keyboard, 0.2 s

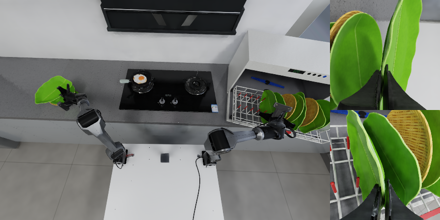R 619 674 343, 60 52 61, 78 -22 -58, 5. L -674 753 529, -87 31 39, -26 -95 17, 4. Camera 865, 1 88 48, 100 -1 0

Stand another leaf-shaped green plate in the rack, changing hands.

R> x5 L> d2 r5 s2 x4
